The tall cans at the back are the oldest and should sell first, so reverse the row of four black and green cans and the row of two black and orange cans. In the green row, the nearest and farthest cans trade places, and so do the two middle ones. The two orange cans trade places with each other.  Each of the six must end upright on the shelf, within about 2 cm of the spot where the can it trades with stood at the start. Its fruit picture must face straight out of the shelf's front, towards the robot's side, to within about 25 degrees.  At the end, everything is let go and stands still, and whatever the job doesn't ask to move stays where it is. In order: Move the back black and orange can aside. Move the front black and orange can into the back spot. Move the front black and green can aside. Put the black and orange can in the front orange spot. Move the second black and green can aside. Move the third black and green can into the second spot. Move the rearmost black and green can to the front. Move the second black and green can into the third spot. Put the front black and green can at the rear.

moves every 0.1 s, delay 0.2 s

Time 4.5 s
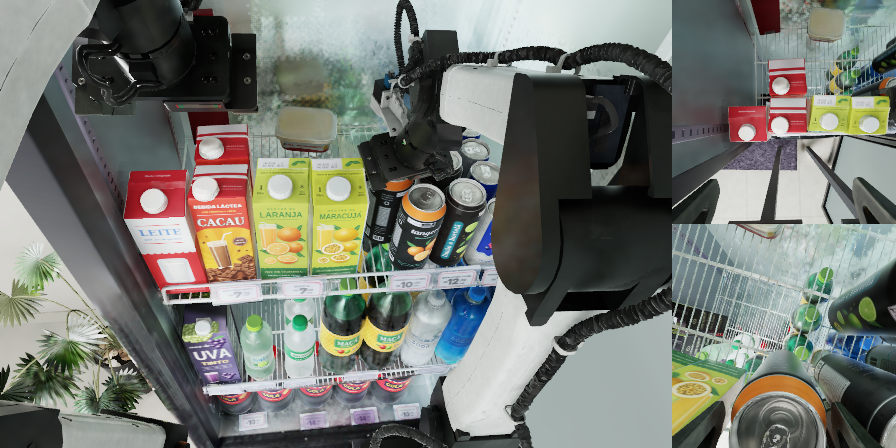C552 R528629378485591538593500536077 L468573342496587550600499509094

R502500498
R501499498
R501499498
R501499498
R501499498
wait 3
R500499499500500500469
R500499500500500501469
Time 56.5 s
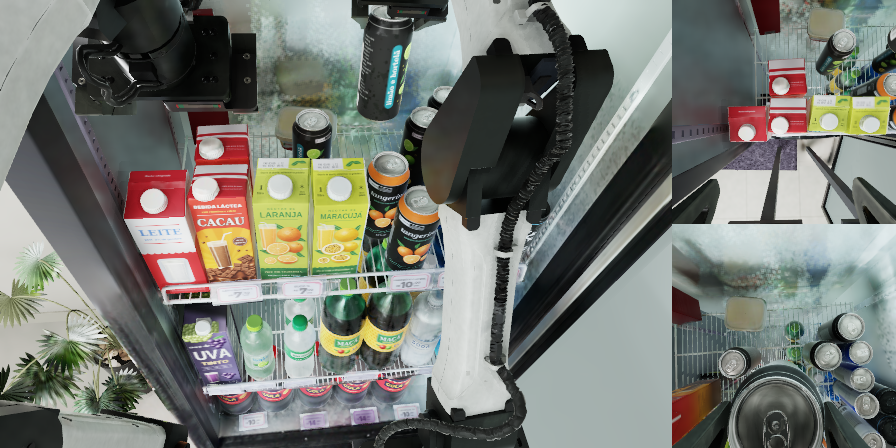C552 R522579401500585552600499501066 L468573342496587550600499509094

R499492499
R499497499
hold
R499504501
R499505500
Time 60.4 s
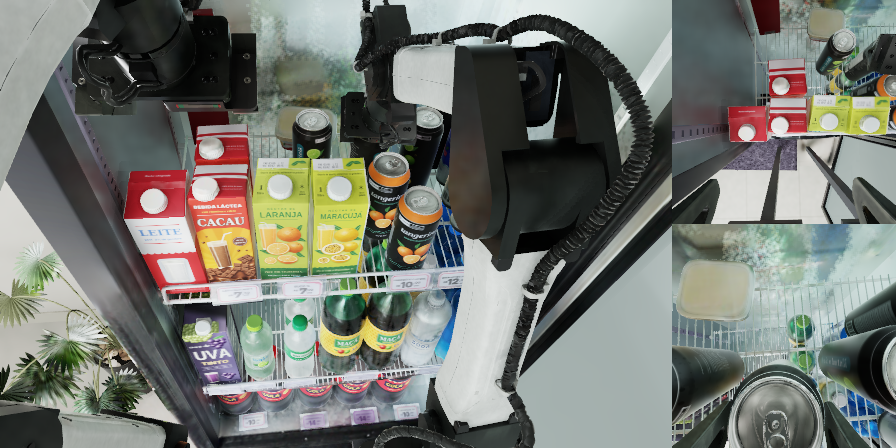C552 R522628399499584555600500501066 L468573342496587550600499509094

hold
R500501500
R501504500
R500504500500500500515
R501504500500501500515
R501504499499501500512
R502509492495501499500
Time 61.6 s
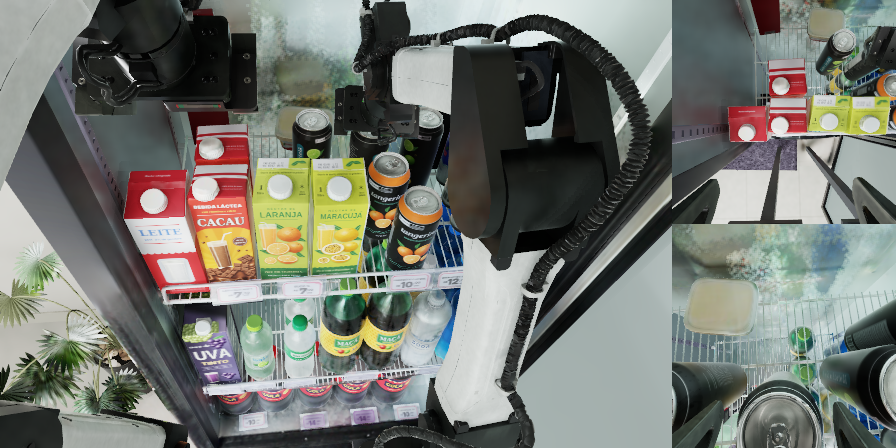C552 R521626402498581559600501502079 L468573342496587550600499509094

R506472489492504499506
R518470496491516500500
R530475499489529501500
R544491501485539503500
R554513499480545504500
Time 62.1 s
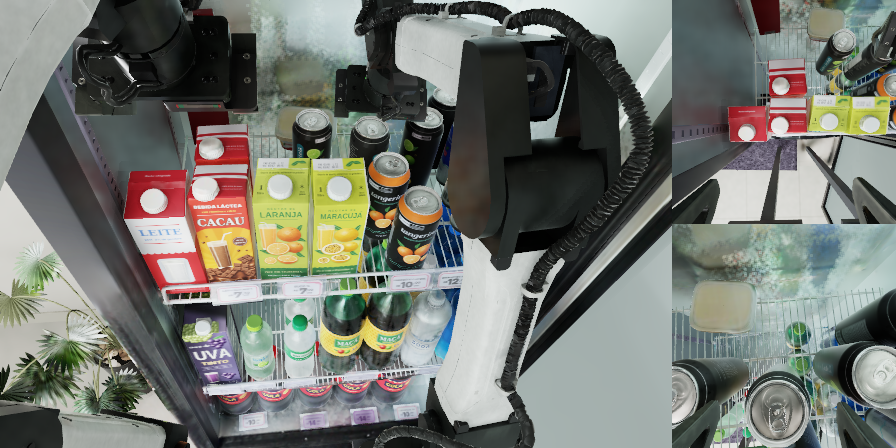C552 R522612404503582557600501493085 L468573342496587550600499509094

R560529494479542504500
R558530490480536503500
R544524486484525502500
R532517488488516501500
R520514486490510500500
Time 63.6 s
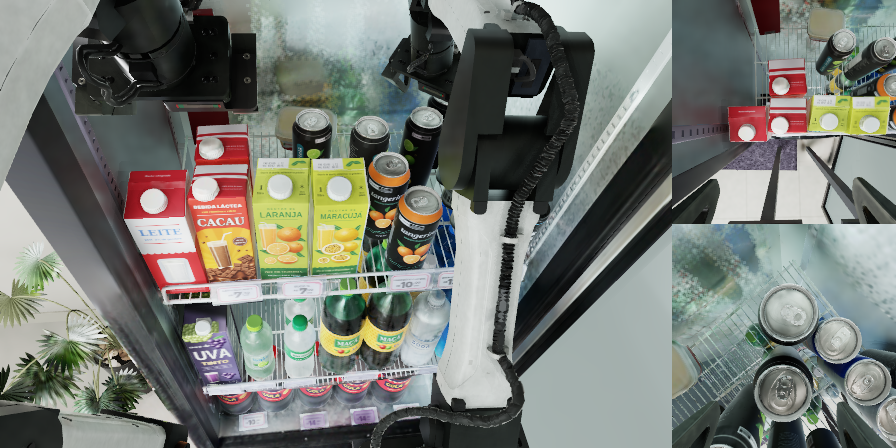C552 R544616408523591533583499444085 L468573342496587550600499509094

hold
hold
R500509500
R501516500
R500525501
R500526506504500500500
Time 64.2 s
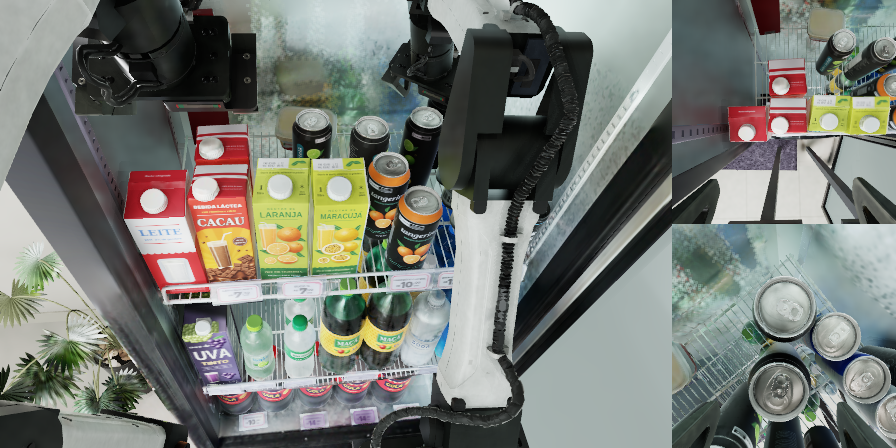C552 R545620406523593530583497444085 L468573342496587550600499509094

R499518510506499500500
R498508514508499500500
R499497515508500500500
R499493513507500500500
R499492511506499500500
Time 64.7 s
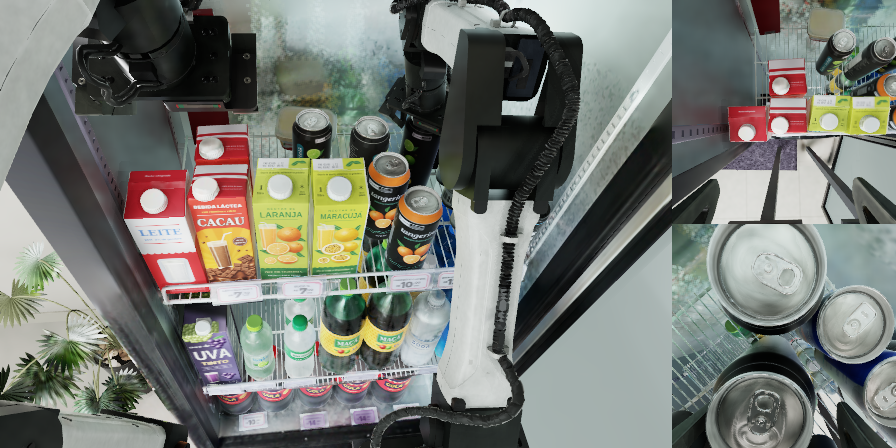C552 R545630404523593528583496444085 L468573342496587550600499509094

R499493509505499500500
R499493509505499500500
R499493508505499500500
R499494507504499500500
R499495504
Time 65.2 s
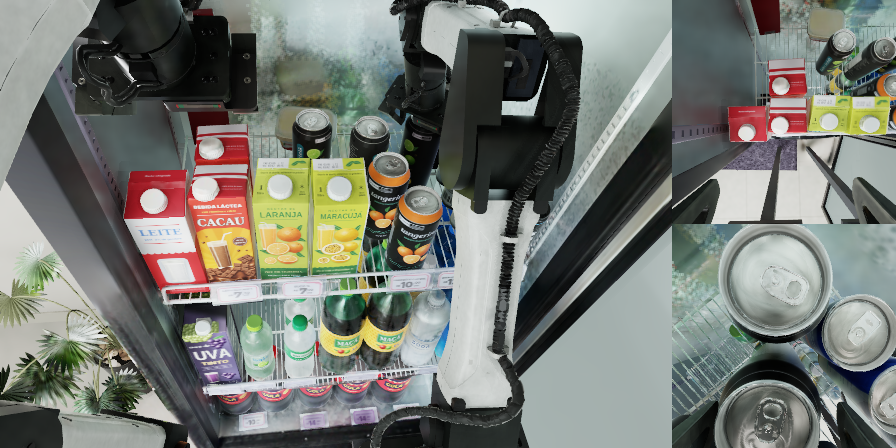C552 R545630406523592530583498444085 L468573342496587550600499509094

R499495502
R500496501
R500496500
R499496499
R500496499
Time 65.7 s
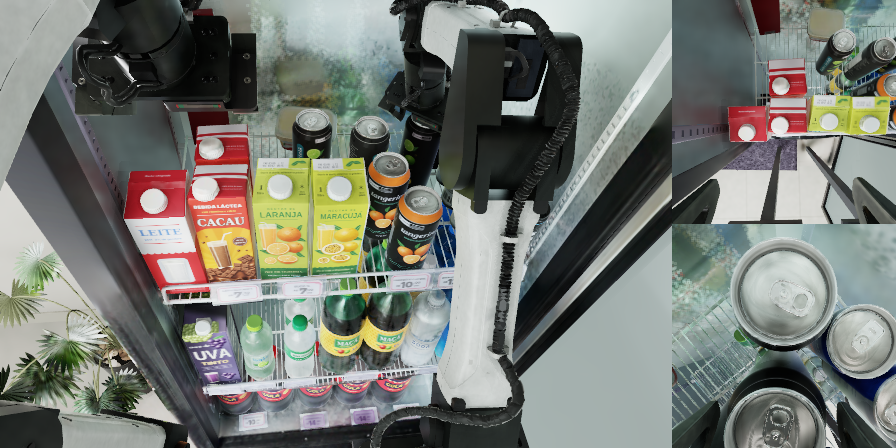C552 R545630407523592532583498444085 L468573342496587550600499509094

R500497499
R499496500
R500496500
R500495500
R500496500
R499496500
R500497500
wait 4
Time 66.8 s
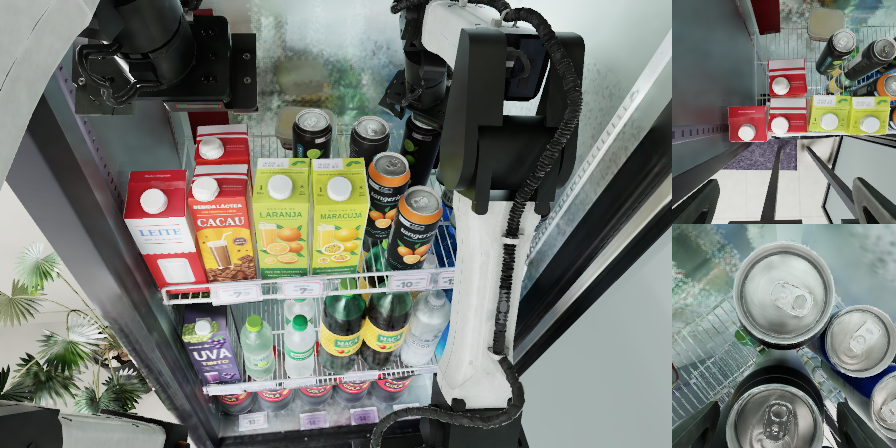C552 R545629407523592533583499445085 L468573342496587550600499509094

R500500500500500500461
R500500500500500500461
R500500500500501500480
R500500500500501500481
R500500500500501500481
hold
R501478508506501499490
R503456516511501499490
R501450512511497498490
R499444509512492498490
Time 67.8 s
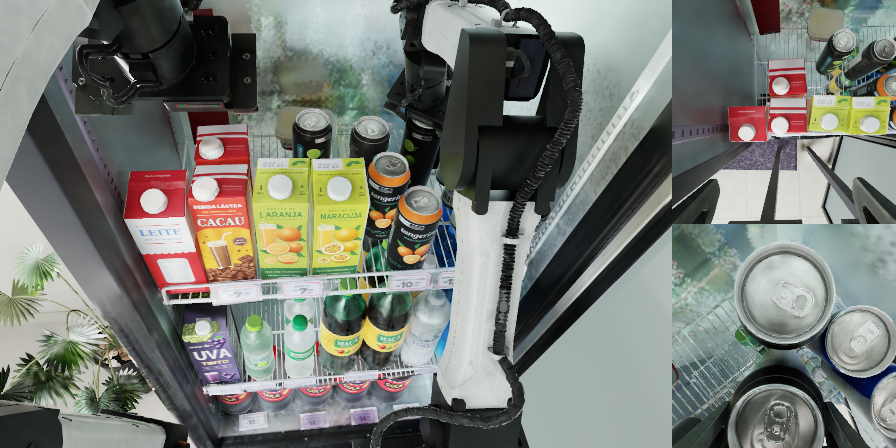C552 R545628407523592532583499445066 L468573342496587550600499509094

R498447498512480498490
R495449488511468498490
R495461482510459498490
R495471485510454498490
R495479496511453499490
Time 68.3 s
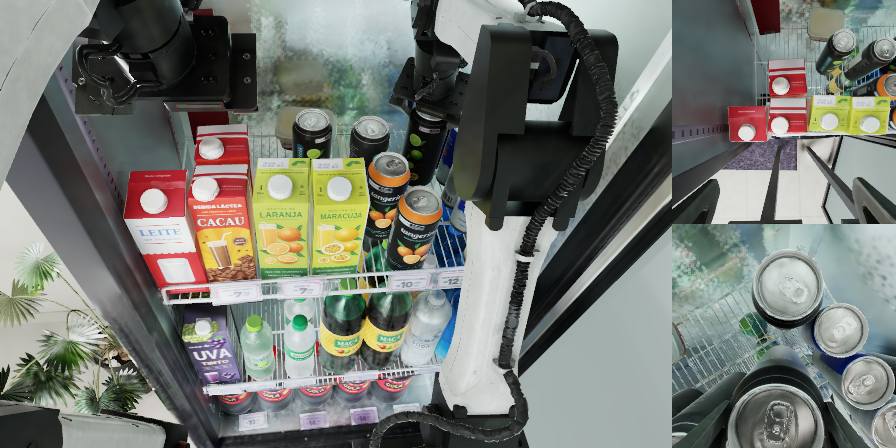C552 R545619399516592537594498465066 L468573342496587550600499509094

R495481503511454500490
R497480502512460500490
R500477496514466501490
R497481499514470501490
R494485506513472502490
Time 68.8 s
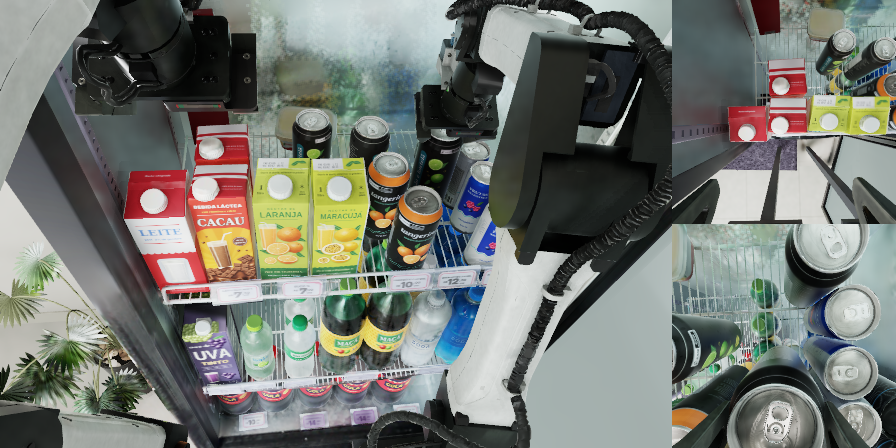C552 R549621389498593536600498510066 L468573342496587550600499509094

R491491517514479502490
R490497520513485503490
R490500520512490503490
R492499521512493504490
R493497522512495504490
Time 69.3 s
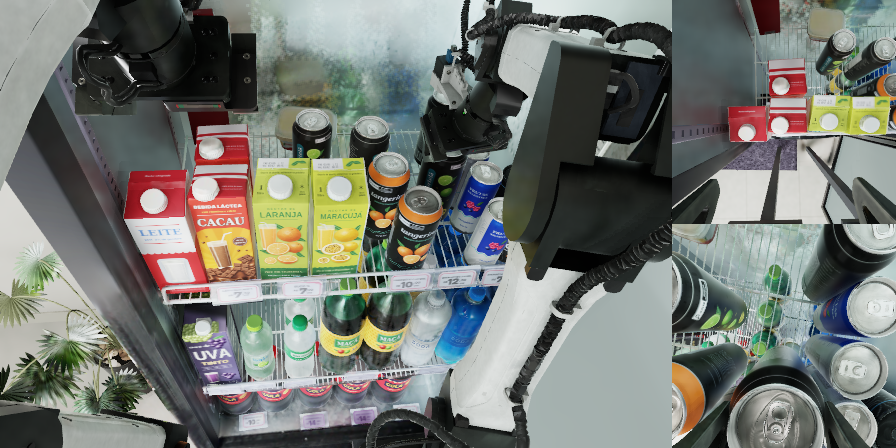C552 R549625385491593537596498529066 L468573342496587550600499509094

R493496522511496504490
R494498518508496504490
R494501513505497504490
R494504508502497504490
R494507504499497504490
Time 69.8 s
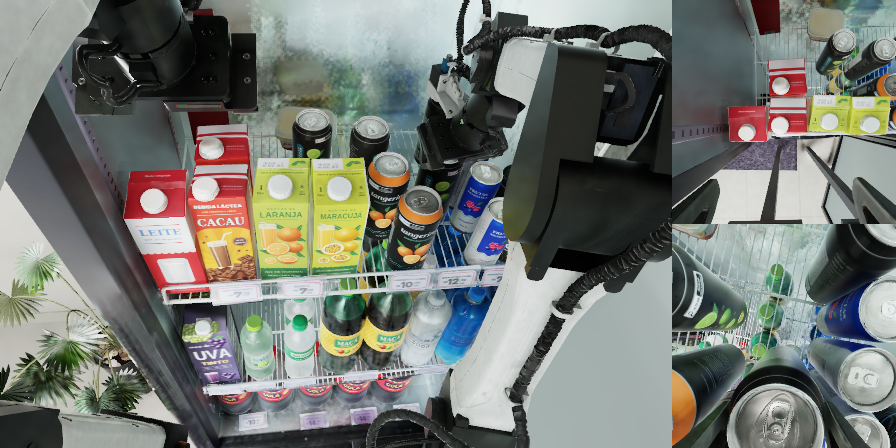C552 R549627385491592538595497530066 L468573342496587550600499509094

R494505506500497504490
R494504507501497504490
R494502508502498504490
R495501510503498504490
R495501510503498504490
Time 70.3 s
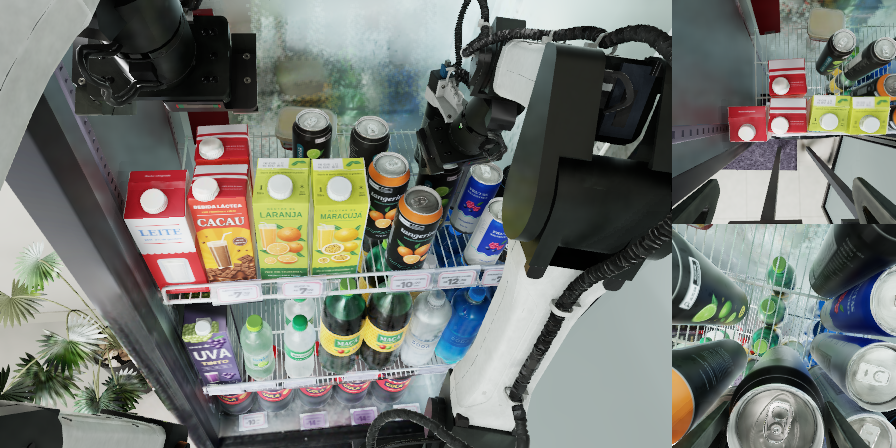C552 R549628384490593536595498531066 L468573342496587550600499509094

R495501510503498504490
R495500510503498504490
R495500509503498503490
R496500507502498502490
R497500505
R498500503
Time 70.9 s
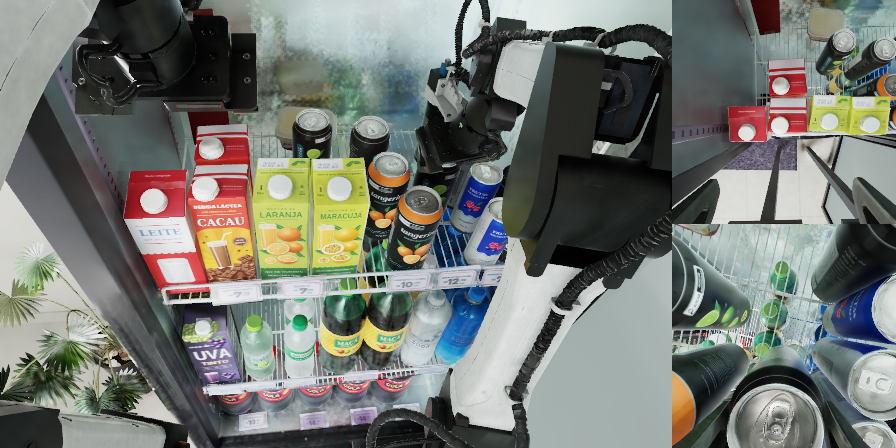C552 R548629386488592537595500532066 L468573342496587550600499509094

R499500502
hold
hold
hold
hold
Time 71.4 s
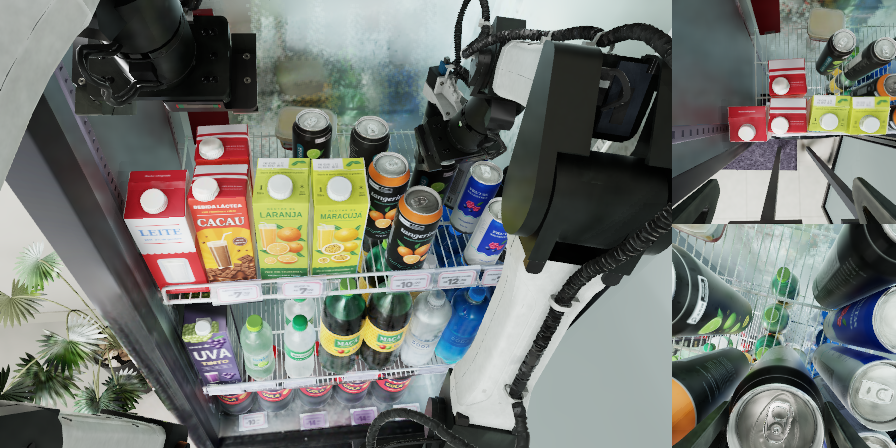C552 R547629387487592538595500532066 L468573342496587550600499509094

R500500499499500500514
R500500499499500500513
R500500499499500500511
R501503496
R501504495
R501504495
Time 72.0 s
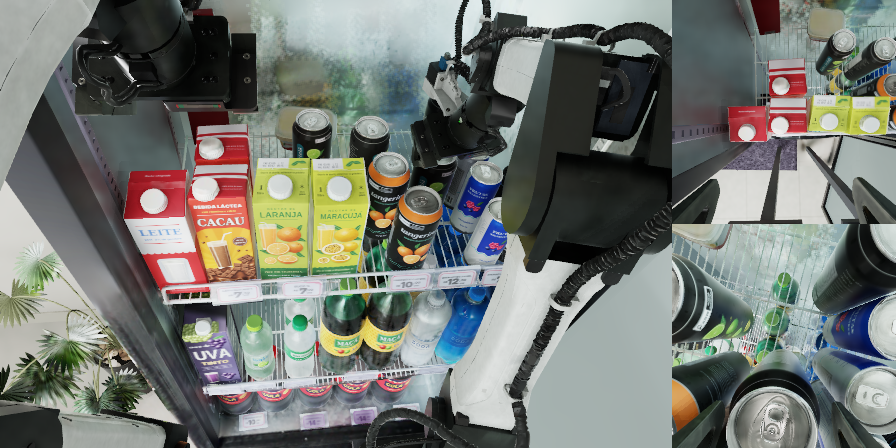C552 R547628388486591539594501533078 L468573342496587550600499509094

R501497495
R501490495
R501477496
R501467498
R503465509502500500507
R504469517504500502507
R507482536508499504500
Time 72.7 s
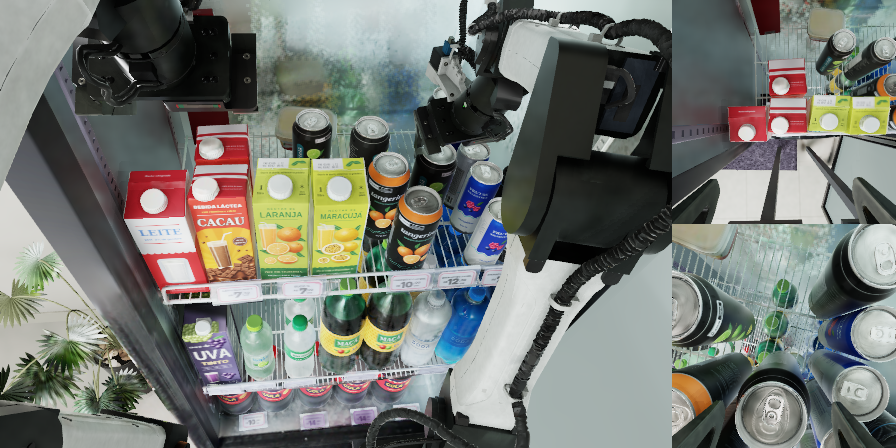C552 R547619391486590541594500533081 L468573342496587550600499509094

R510494552510498506500
R514504558511498507500
R515504562512498506500
R513500554512498505500
R512495548511498503500
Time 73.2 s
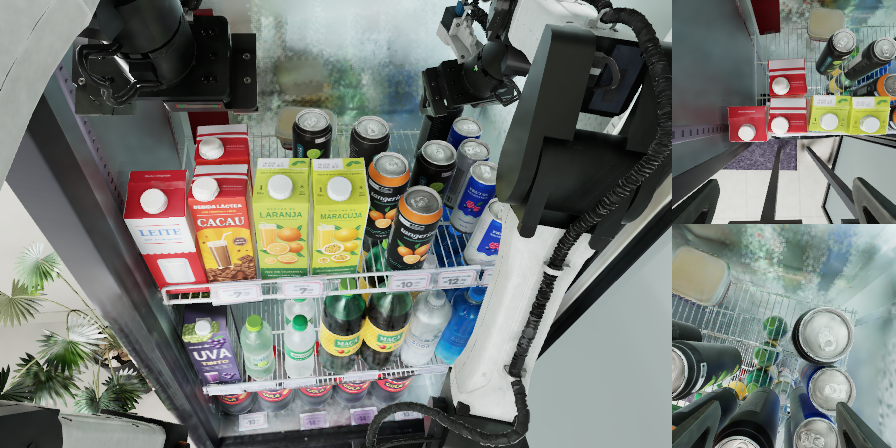C552 R552617409481584550594502534084 L468573342496587550600499509094

R509494533508498502500
R507495523505499501500
R505497512503499501500
R503499505
R502500501
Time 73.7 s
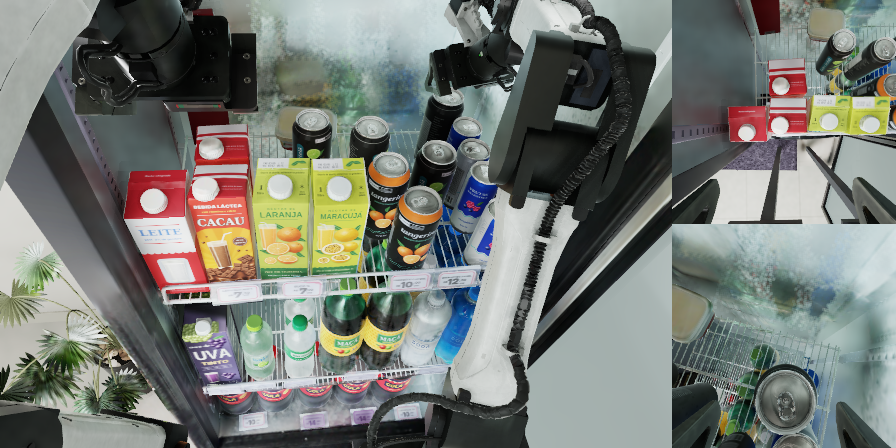C552 R555616423478579558594500535084 L468573342496587550600499509094

R503501500
R503501500
R503501500
R503501500
hold
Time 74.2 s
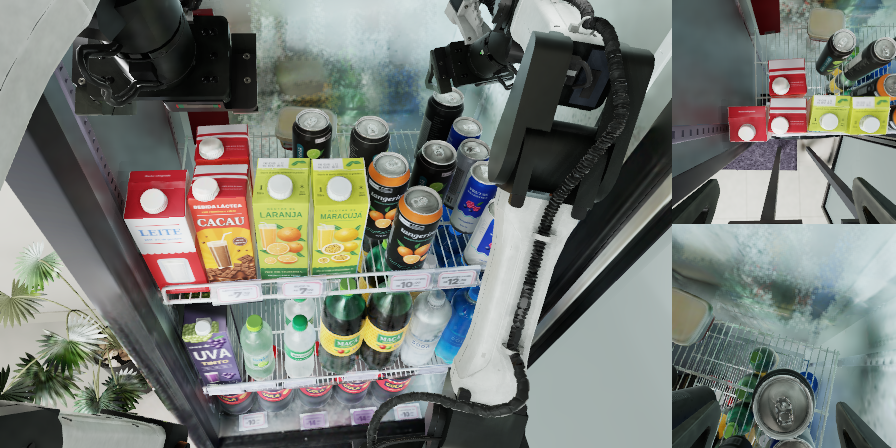C552 R555616423477578558593501536084 L468573342496587550600499509094

hold
hold
hold
hold
hold
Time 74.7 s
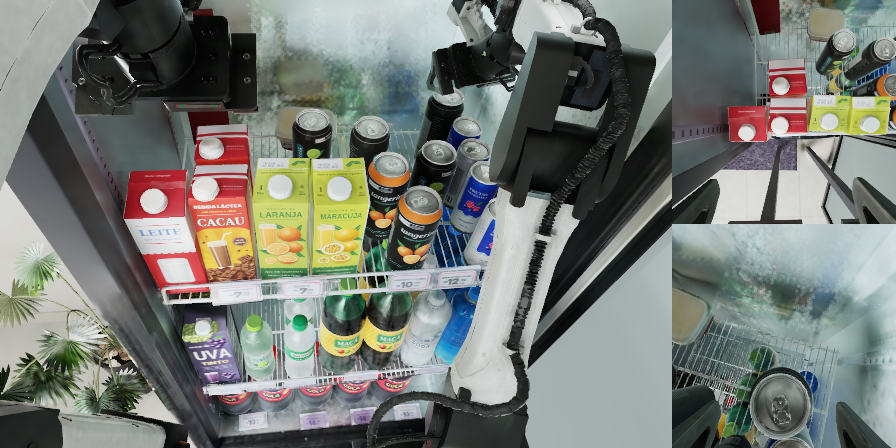C552 R555616423477578558593501536084 L468573342496587550600499509094

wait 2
R500507500
R500515500
R501526499
R501538498
R501536498
R501527501
R501516502
R501510501
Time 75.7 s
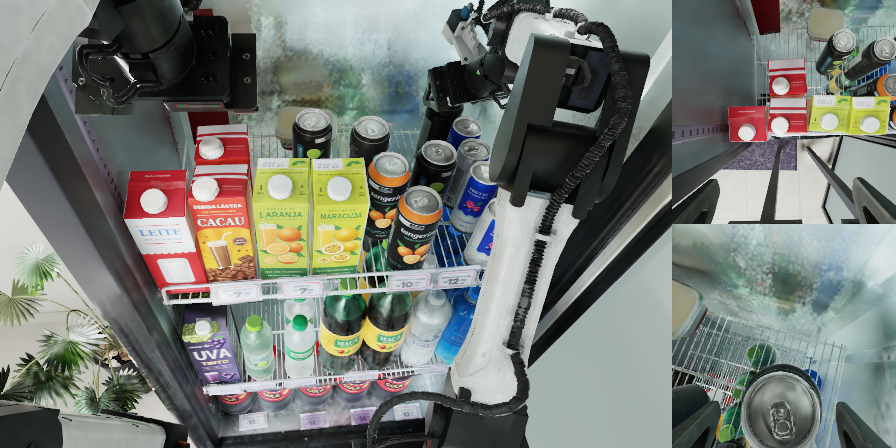C552 R555626423477579557593502536084 L468573342496587550600499509094

R501508500
R500509498
R500509497
R500510497
R500508497
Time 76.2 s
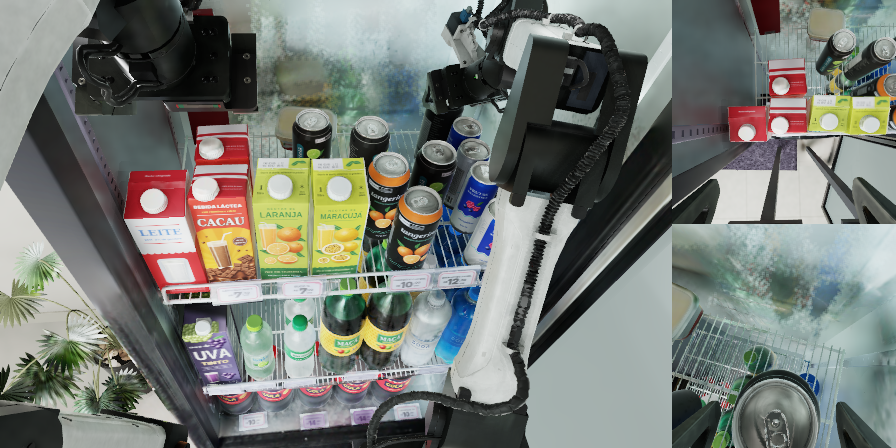C552 R556626424477578558593501536084 L468573342496587550600499509094

R500504499
R501501500
hold
hold
hold
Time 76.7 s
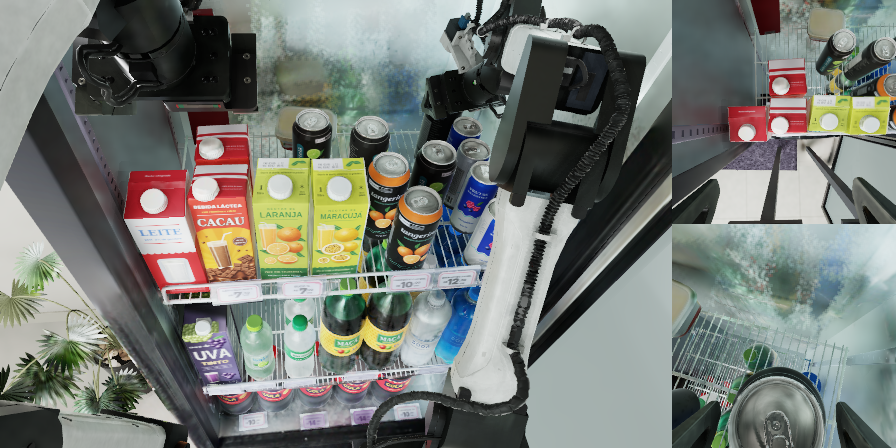C552 R556628423477578558593501536084 L468573342496587550600499509094

hold
hold
R499501499500500500462
R499500499500500500462
R500500499500500500481
R500500499500500500481
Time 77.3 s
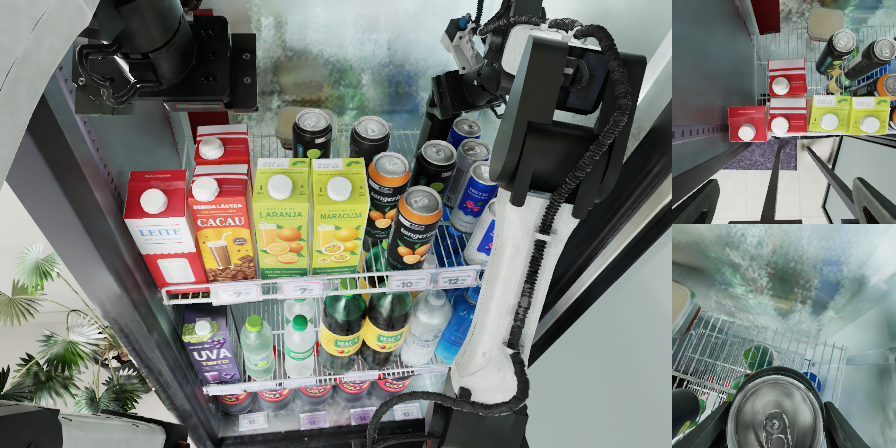C552 R556628423477578558593501536066 L468573342496587550600499509094

R500500499499500500481
hold
R500470508507499499490
R500439517515498499490
R499420519515504499490
R498401520515510499490
R498383523516518500490
R499374523517525500490
R497374512515532501490
R498381500513537502490
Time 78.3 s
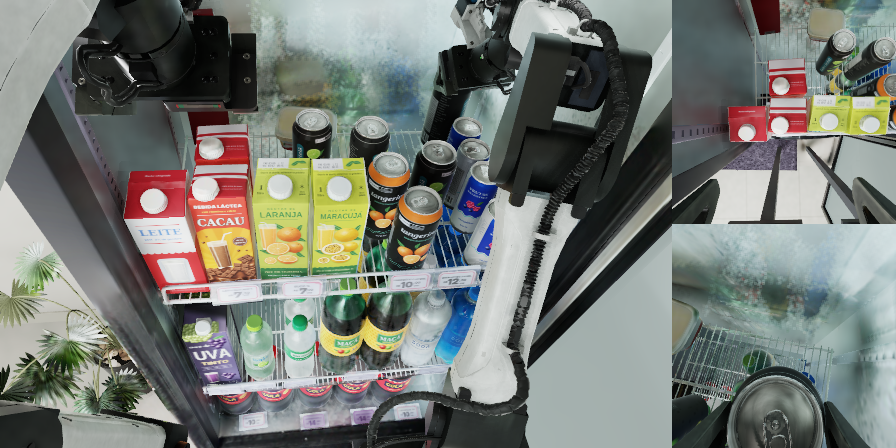C552 R557607428487576564598499521066 L468573342496587550600499509094

R506399476510543503490
R516415456507547504490
R525433433505552504490
R531428416508555502490
R525423405513556499490
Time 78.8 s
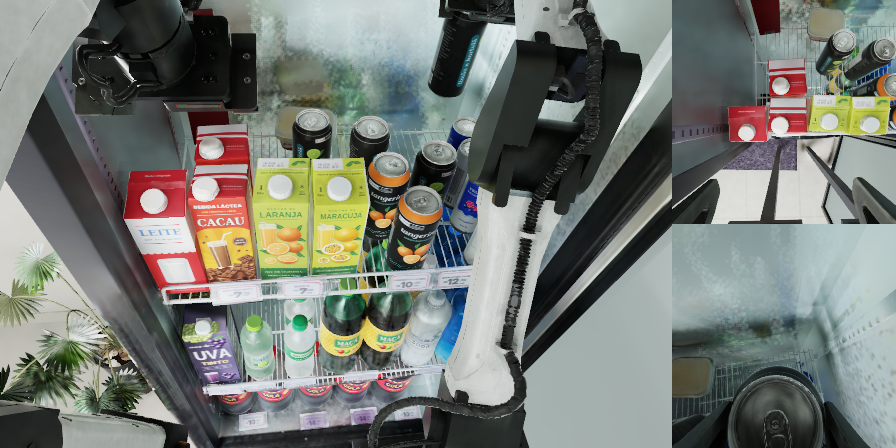C552 R556590421511579561598501481066 L468573342496587550600499509094

R518423404517556497490
R507436411517551496490
R501454416514546496490
R500468428510539496490
R501474435508533495490
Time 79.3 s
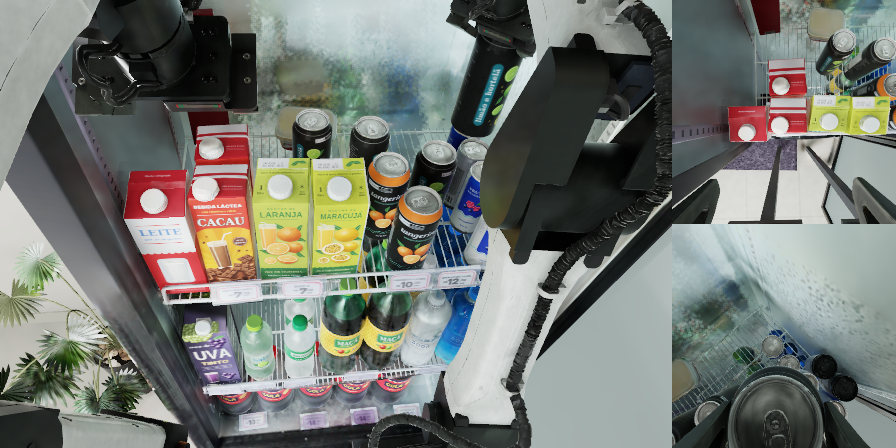C552 R557580387540581543573500432066 L468573342496587550600499509094

R505478450506525494490
R507481460505519493490
R510476472507514492490
R512471481508510491490
R513467486510507491490
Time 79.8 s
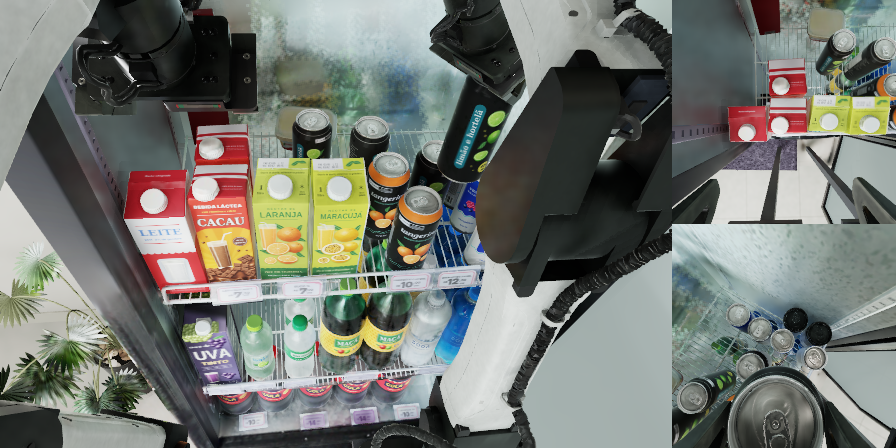C552 R552585372547585526555495417066 L468573342496587550600499509094

R514465488510506490490
R513465488510505490490
R513465488510505490490
R513467489509504491490
R512474492507504491490
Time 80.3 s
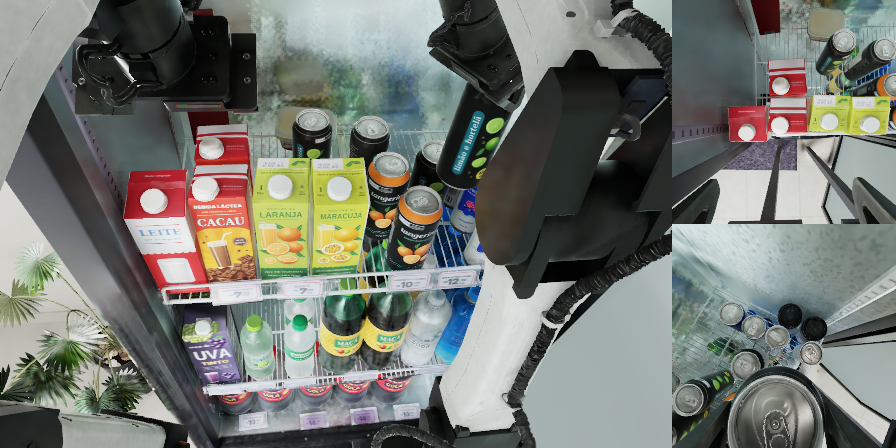C552 R552583371548583527553497415066 L468573342496587550600499509094

R510483497504503493490
R507491502502502494490
R504496504501501496490
R502499504
R501501503
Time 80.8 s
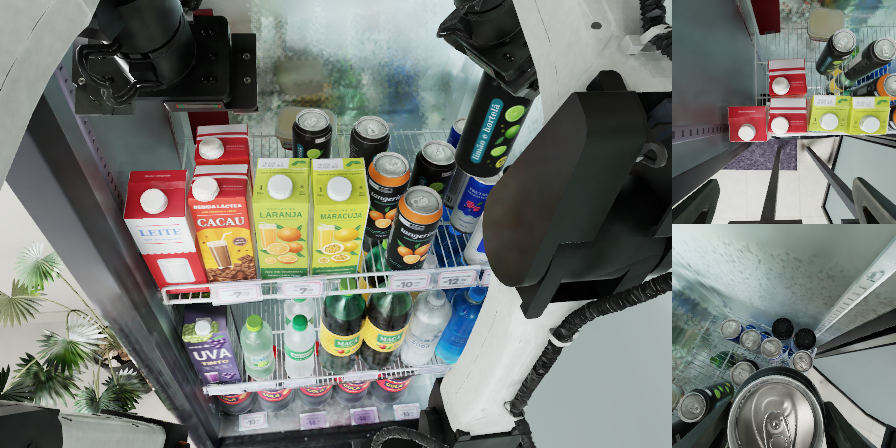C552 R555576368554578530550499413066 L468573342496587550600499509094

R500503503
R500504503
R499504503
R499504503
R500504503
R500503502
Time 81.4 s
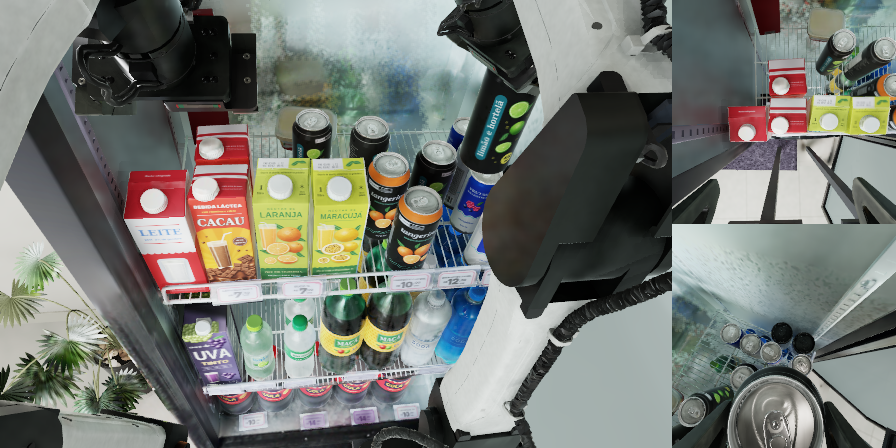C552 R556576368555578530550499413066 L468573342496587550600499509094

hold
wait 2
R500509501
R500517501
R500537500
R500550498
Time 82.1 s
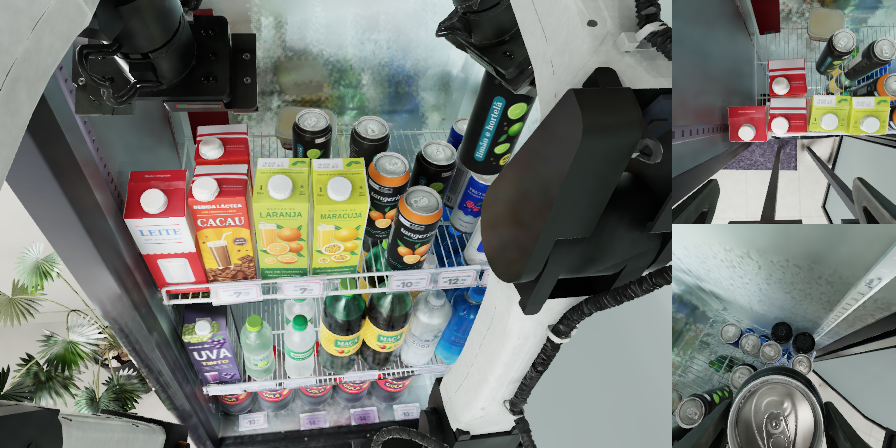C552 R555578369556578529550497413066 L468573342496587550600499509094

R500554498504500501490
R499550501507500502490
R499548505510500502490
R500550506509500502490
R500548505508500501490
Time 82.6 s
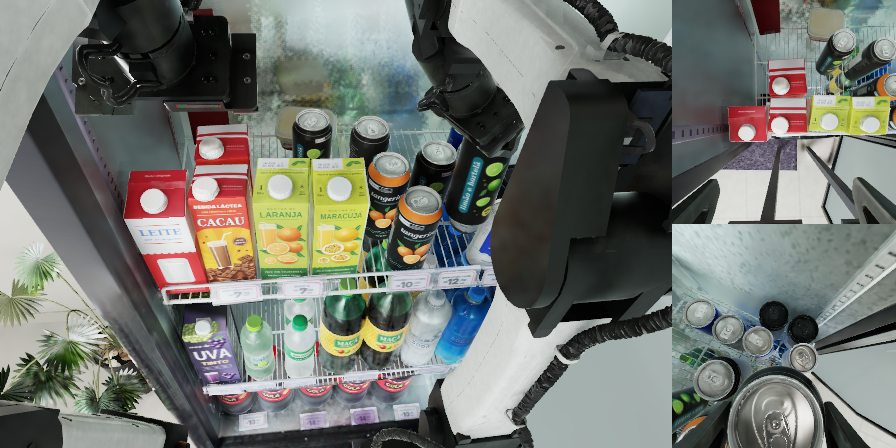C552 R555603367556579525550492414066 L468573342496587550600499509094

R500543505508500501490
R500533505508500501490
R500526505507500501490
R500520505505500501490
R500518503504500500490
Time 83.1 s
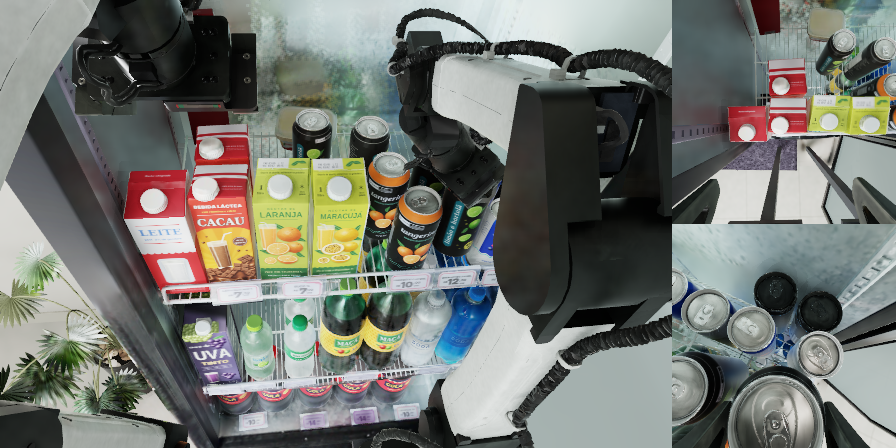C552 R555621367555579527550495413066 L468573342496587550600499509094

R501518501
R501520498
R501516497
R501511497
R501508497
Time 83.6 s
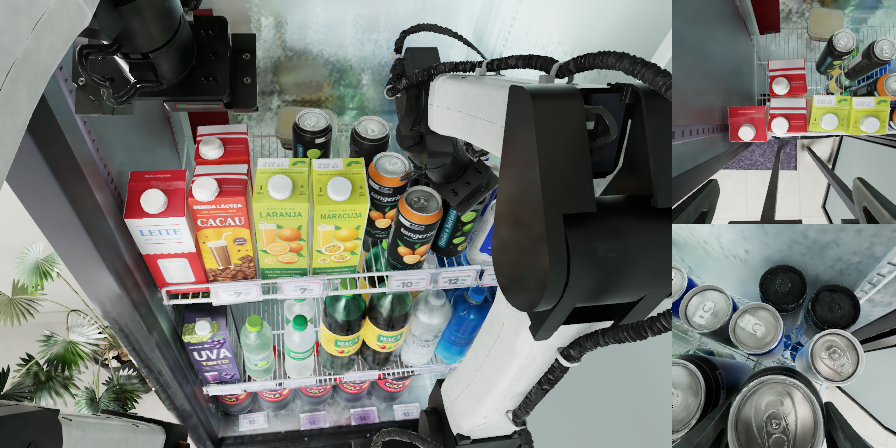C552 R555625368555578530550499413066 L468573342496587550600499509094

R501507497
R501508496
R501508495
R501507495
R501504497
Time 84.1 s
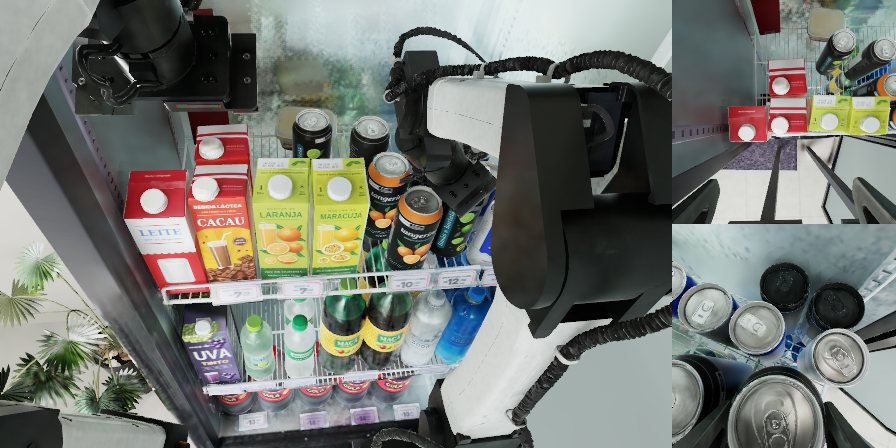C552 R555626368555578531550499413066 L468573342496587550600499509094

hold
hold
hold
hold
R500503499
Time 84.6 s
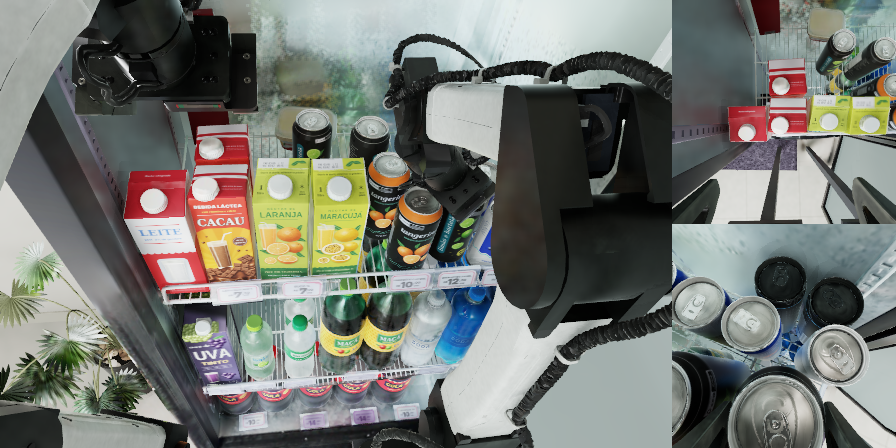C552 R555627368555578531550499413066 L468573342496587550600499509094

R500505499
R500505499499500500514
R500504500499500500510
R500502500500500501508
R497505498498499503500
R495507497497499504500
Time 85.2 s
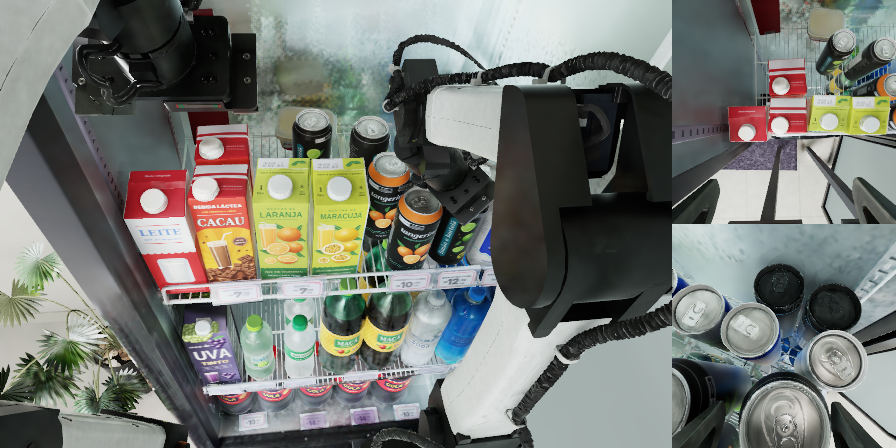C552 R557627369558575532549499413076 L468573342496587550600499509094

R495508496497498504500
R494502495496498505500
R492496493495498506500
R491481495495495507507
R490466497495493507507
R485462504495481507505
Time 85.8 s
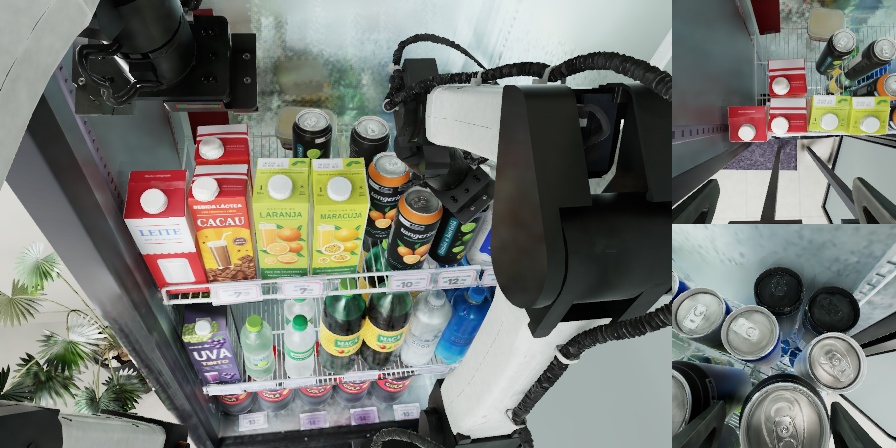C552 R556626368557576531549498413079 L468573342496587550600499509094

R480466508493469507500
R474480510490459507500
R470488515489452507500
R468493520489449506500
R465492526492447507500
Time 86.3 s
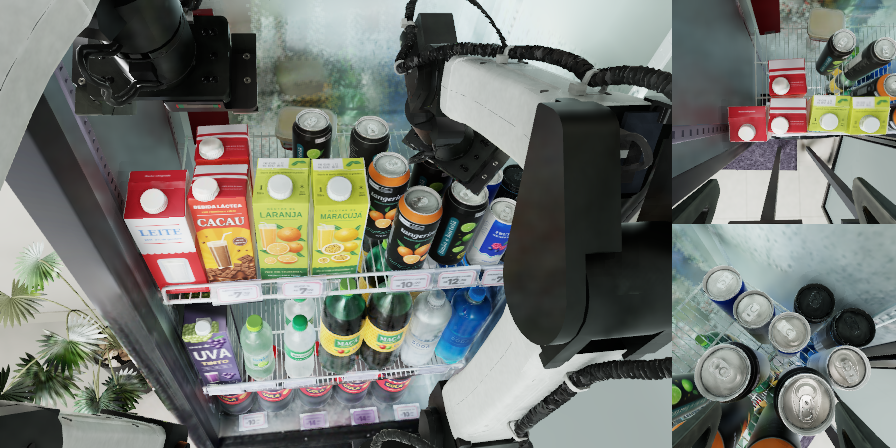C552 R550616372541581541574496433083 L468573342496587550600499509094

R462490531494446507500
R460494533494445507500
R457501534492444506500
R455505532491444505500
R453507529491446504500
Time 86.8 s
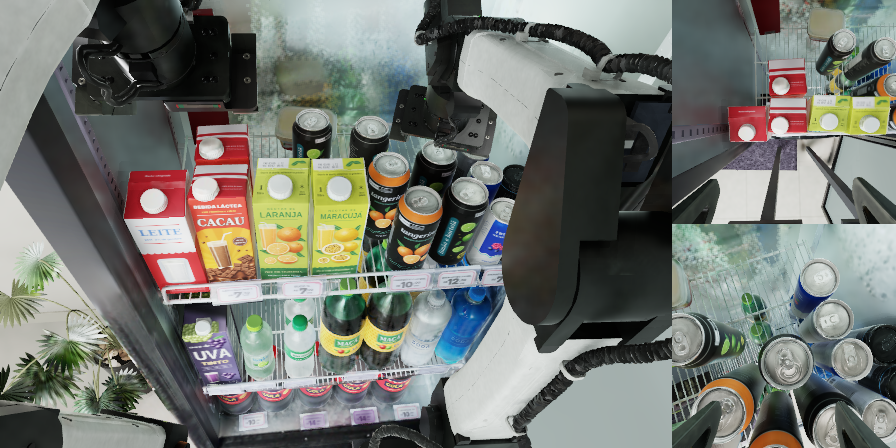C552 R541613384511587548599495486083 L468573342496587550600499509094

R452507526491449504500
R454508521492458504500
R457507517493466504500
R462507508493475505500
R468505504494482505500
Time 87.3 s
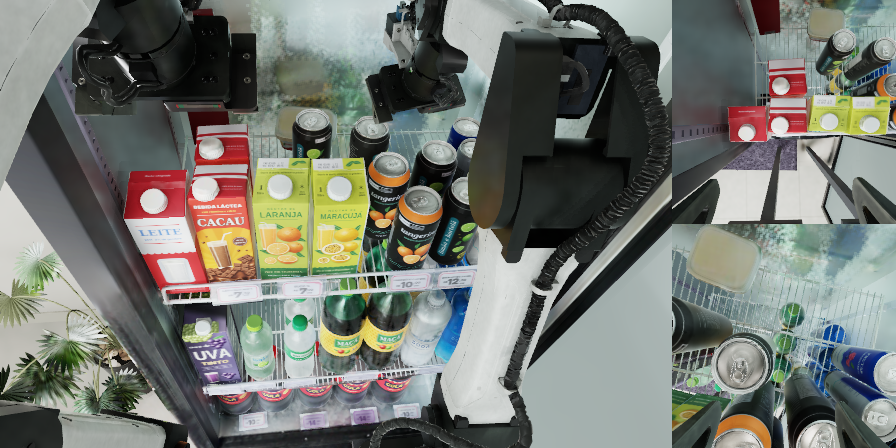C552 R529615399489591541593494537083 L468573342496587550600499509094

R477504498495488505500
R483504495495492506500
R485504493496494506500
R486503494496495506500
R486503495496495506500
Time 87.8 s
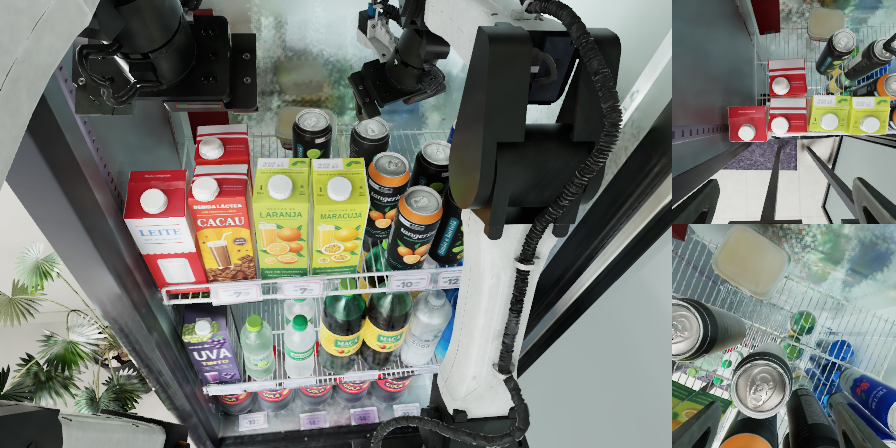C552 R525616401486592538588494547083 L468573342496587550600499509094

R486503495497495506500
R487502496497495506500
R490502497498497505500
R494501498498498503500
R497500499
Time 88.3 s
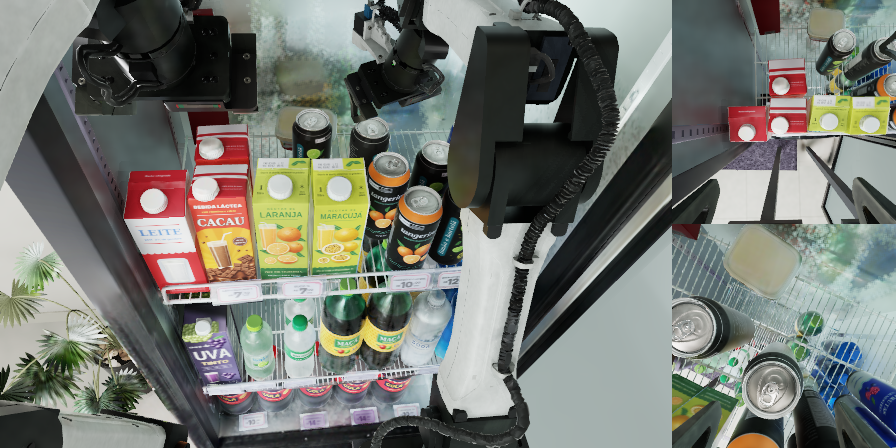C552 R522616400481592535587499550083 L468573342496587550600499509094

hold
hold
hold
hold
R501508501
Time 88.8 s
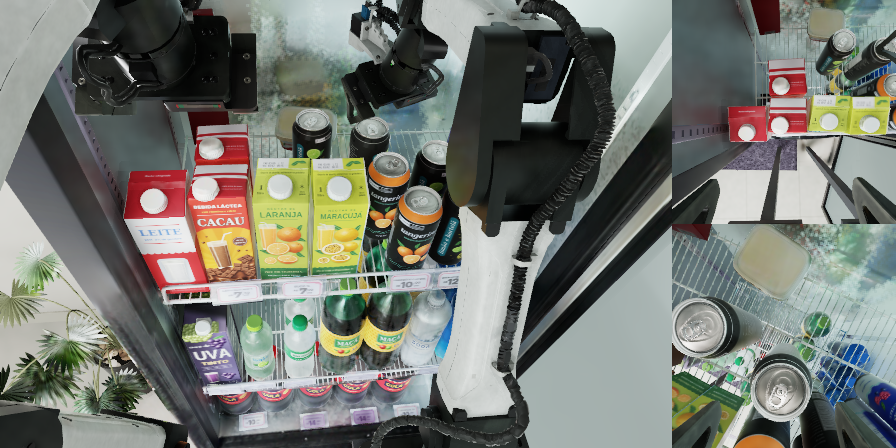C552 R521616400479592534586501551083 L468573342496587550600499509094

R501515501
R500527501
R500538501
R500535501
R500527504
R501516506503501500500
R501510505503501500500
